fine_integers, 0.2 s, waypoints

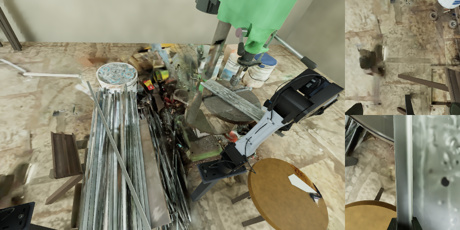R 112 -689 25, 27 10 -96, 49 -87 4, 15. L 276 449 233, 45 0 -89, 1 -100 1, 92. Camera -181 -31 569, 60 -28 -75, -27 -95 14
11176,-68936,2459,-29738,-7868,-4597,1482,27649,44858,23310,30479,204,7276,9220

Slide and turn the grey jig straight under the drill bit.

10852,-67527,2352,-29879,-6014,-4780,0,27659,44857,23324,30477,201,7288,9220
